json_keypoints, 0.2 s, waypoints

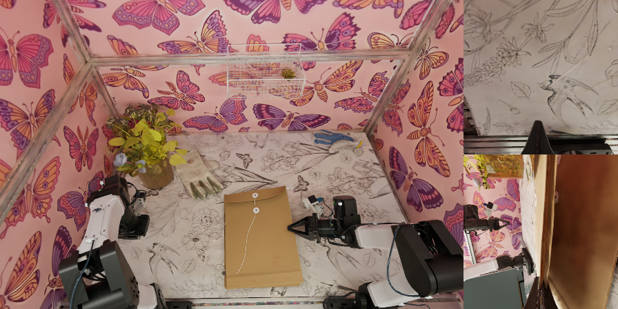R 233 -121 81, 17 93 -33, -1 -34 -94, 3. L 208 383 104, -1 0 -100, -4 -100 0, 0. Camera -111 69 904, 63 1 -78, -1 -100 -2
{"right": {"points": [213.4, -232.1, 120.8, 233.5, -116.9, 91.5, 233.3, -124.7, 69.7]}, "left": {"points": [209.3, 383.1, 223.9, 207.7, 373.3, 103.9, 208.4, 393.2, 103.9]}}

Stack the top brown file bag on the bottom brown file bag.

{"right": {"points": [228.9, -234.1, 118.8, 244.6, -118.8, 87.6, 244.6, -125.6, 68.8]}, "left": {"points": [209.5, 382.9, 228.6, 207.2, 352.6, 108.5, 209.3, 414.0, 108.7]}}
